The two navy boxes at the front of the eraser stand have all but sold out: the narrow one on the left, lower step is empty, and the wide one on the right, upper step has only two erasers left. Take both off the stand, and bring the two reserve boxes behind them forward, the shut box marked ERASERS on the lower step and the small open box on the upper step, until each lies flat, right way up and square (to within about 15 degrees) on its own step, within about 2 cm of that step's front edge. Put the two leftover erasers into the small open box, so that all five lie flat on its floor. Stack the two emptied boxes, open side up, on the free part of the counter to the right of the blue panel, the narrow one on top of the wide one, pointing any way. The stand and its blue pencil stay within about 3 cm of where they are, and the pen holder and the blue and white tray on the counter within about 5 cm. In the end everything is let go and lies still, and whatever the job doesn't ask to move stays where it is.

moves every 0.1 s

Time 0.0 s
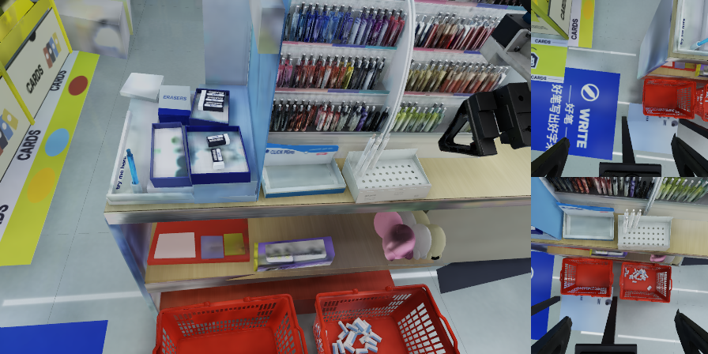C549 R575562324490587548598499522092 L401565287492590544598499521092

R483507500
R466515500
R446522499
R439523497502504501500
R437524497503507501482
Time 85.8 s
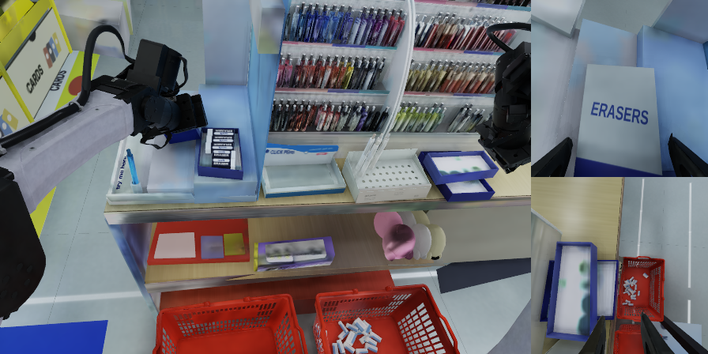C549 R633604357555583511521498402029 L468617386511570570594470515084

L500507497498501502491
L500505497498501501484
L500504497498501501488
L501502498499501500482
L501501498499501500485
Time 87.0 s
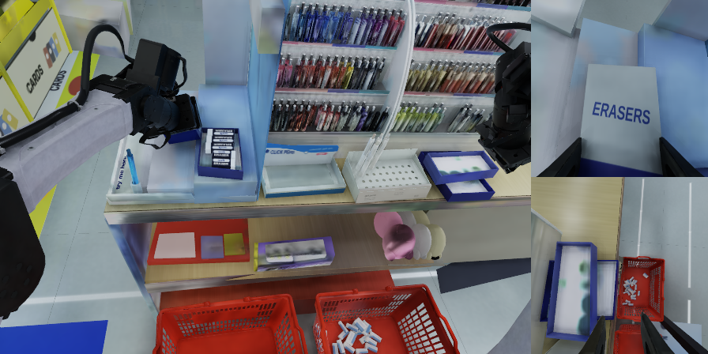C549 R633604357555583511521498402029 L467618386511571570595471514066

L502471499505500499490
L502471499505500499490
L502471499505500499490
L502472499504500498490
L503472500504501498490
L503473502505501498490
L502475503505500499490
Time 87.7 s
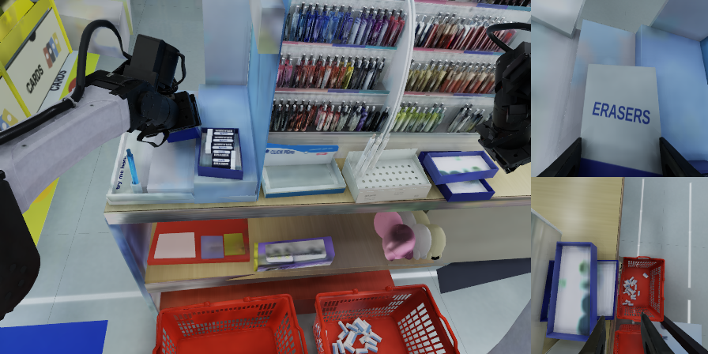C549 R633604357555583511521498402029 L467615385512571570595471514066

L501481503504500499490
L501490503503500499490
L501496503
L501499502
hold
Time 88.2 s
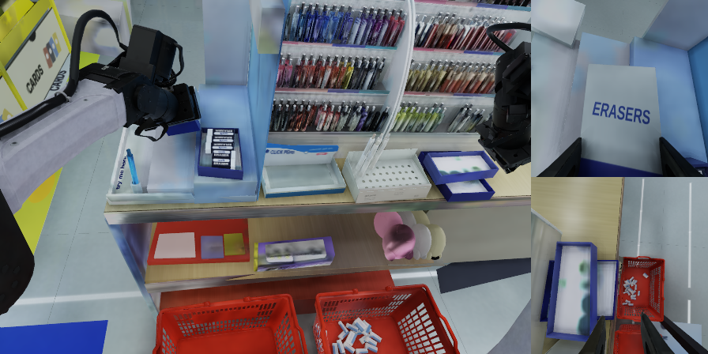C549 R633604357555583511521498402029 L468611385513569572594469513066

hold
L503497494499499506490
L505494486497498512490
L501489480495496519490
L501482477496496524490
L500478475500496522490
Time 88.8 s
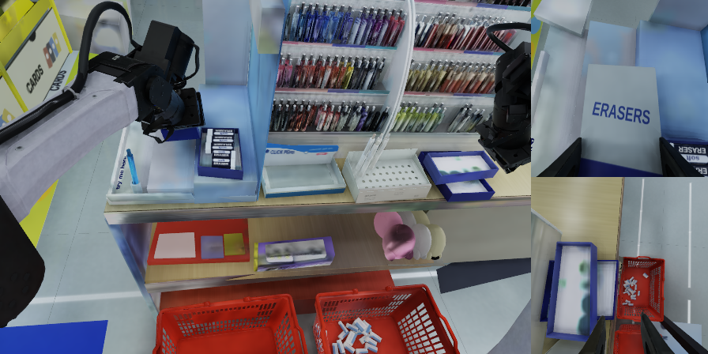C549 R633604357555583511521498402029 L469608378501575566598485515066

L496484471502496519490
L491497462502495513490
L490506457503495508490
L489520459501496506490
L490530463498496506490
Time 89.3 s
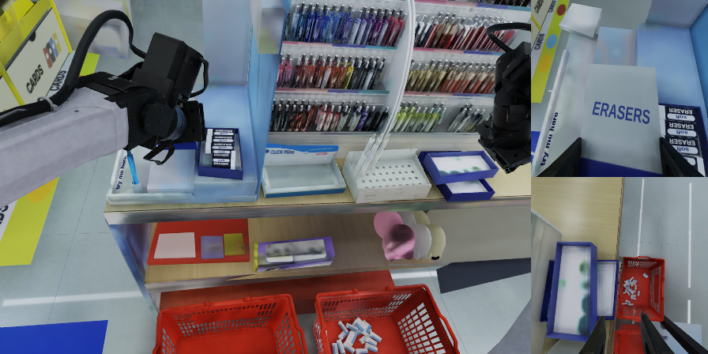C549 R633604357555583511521498402029 L470604365495569572598492515066

L490537471496496506490
L490539475496496505490
L491530483496496505490
L491518488497496505490
L493509493499497504490
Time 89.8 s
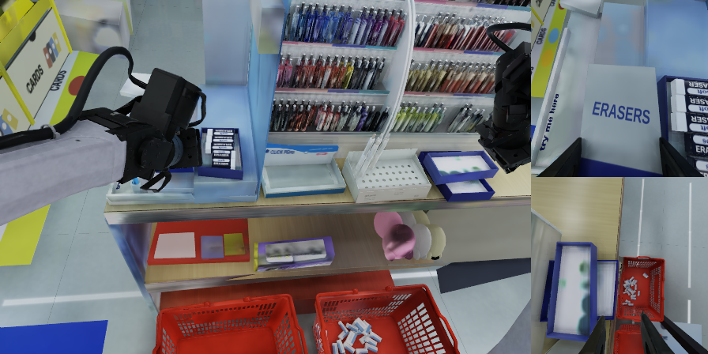C549 R633604357555583511521498402029 L468612359493570571598493516066

L493509493499497504490
L494510493498497504490
L494512493498497504490
L495511494498497504490
L496509496498498503490
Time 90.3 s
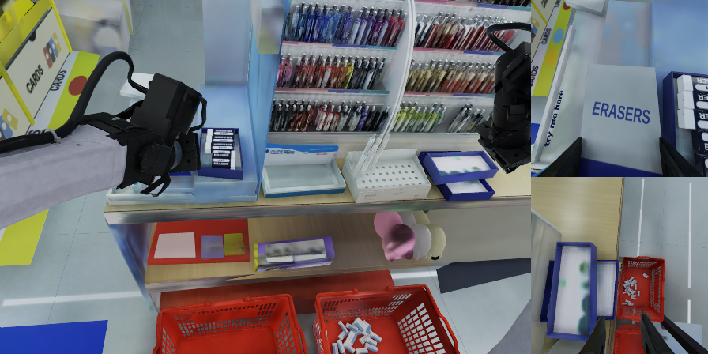C549 R633604357555583511521498402029 L467613357490570570598496518066

L498504499
L498504499
L499504499
L500504499
L500504499
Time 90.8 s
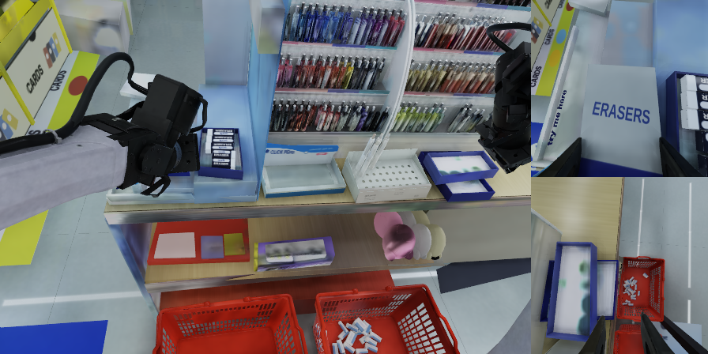C549 R633604357555583511521498402029 L467613357489570570598497519066

L500503500
L500503500
L500503500
L500503500
L500503500
L500502500
L500502500
L501502500
L500502500
L500502500
L500510500498500500490
L500519499496500501490
L500523499496500501490
L500526499495500502490
L500526499495500502490
L500524499495500502490
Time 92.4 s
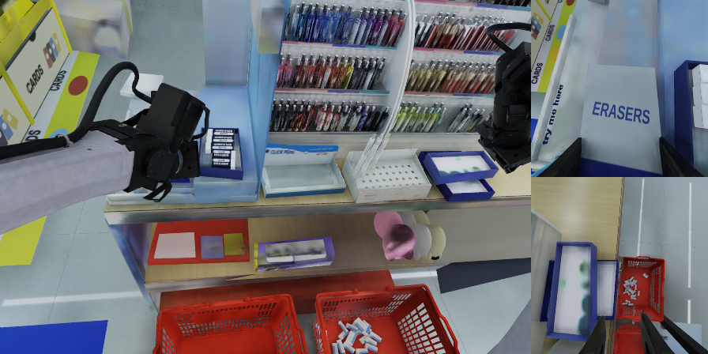C549 R633604357555583511521498402029 L466618357488573567598499519066

L500518499496500501490
L500513500
L501509501499500500514
L501509501
L501509501499500500505
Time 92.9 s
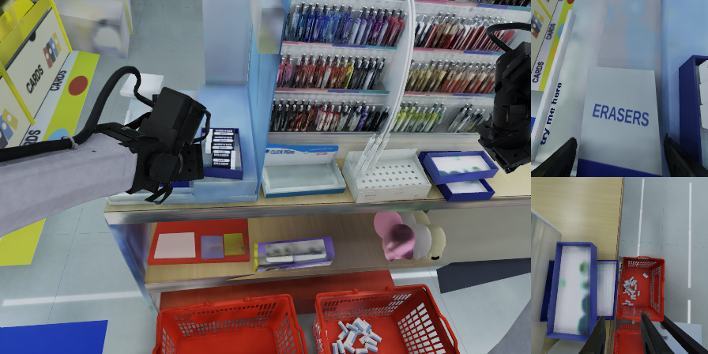C549 R633604357555583511521498402029 L466620357487573567598500519078

L501510499
L501498500500501499500
L502486501502501498500
L502478501504501498500
L502470501506501497500
L502460501508501496500
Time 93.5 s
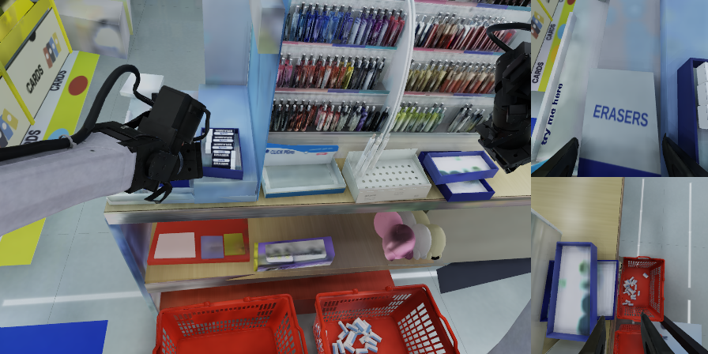C549 R633604357555583511521498402029 L466617357487572568598499519075

L501452501509501495500
L502452488506502497500
L504455477504504500500
L504452458501506502500
L504450445500508505500
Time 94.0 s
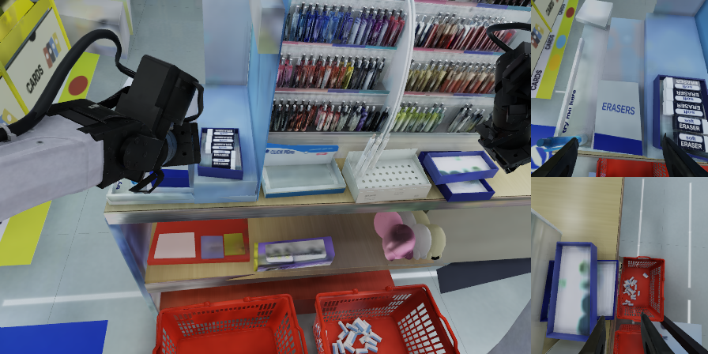C549 R633604357555583511521498402029 L468600350491568573599496516075

L484452442501507505500
L464456446503505504500
L447471453503503504500
L437484461502502504500
L446495471500502503500
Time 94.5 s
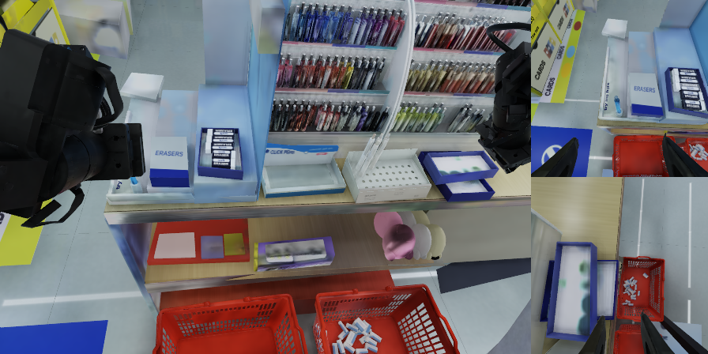C549 R633604357555583511521498402029 L451583330490563577599498514075

L461499477499504502500
L482502486498506501500
L493505492498506500500
L500506495498505500500
L499507495498504500500
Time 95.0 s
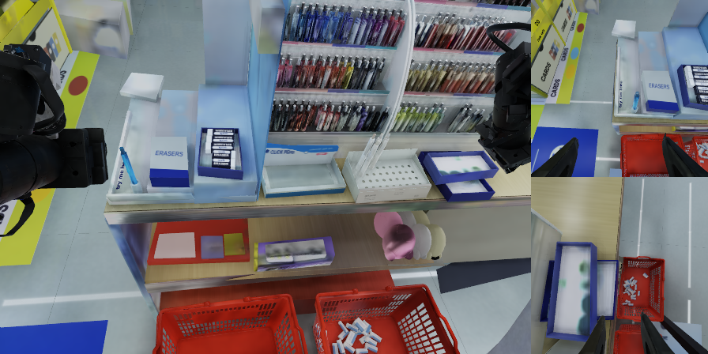C549 R633604357555583511521498402029 L444582327491562577599500512075

L499505496498503500500
L499505496498503500500
L499503497
L499502497
L499501498
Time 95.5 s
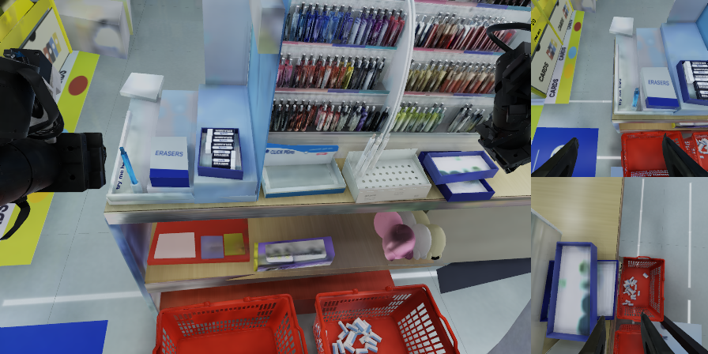C549 R633604357555583511521498402029 L444583326493563577600500510075

hold
hold
hold
hold
hold
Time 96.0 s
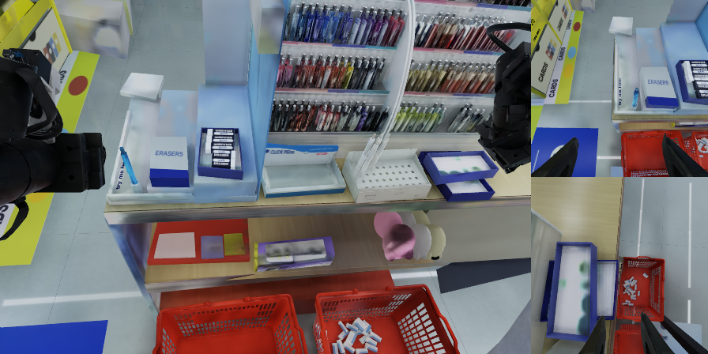C549 R633604357555583511521498402030 L444583326493564577600500509075

hold
hold
hold
hold
hold
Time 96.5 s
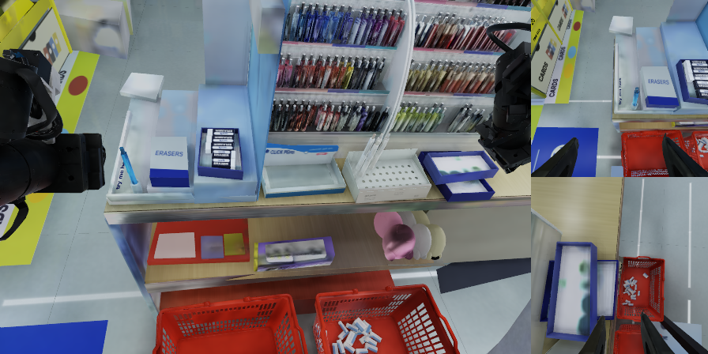C549 R633604357555583511521498402030 L444583326493564577600500509075

hold
hold
hold
hold
hold
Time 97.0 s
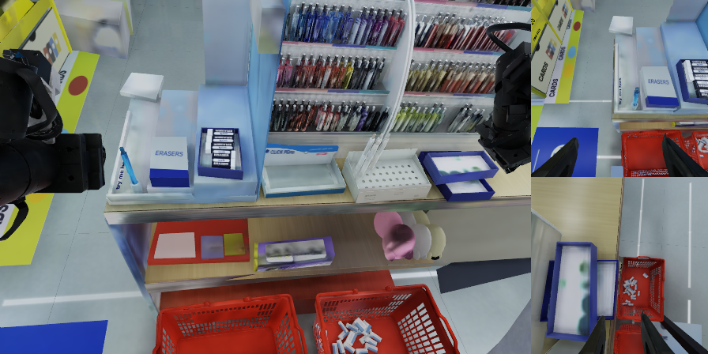C549 R633604357555583511521498402030 L444583326493564577600500509075

done
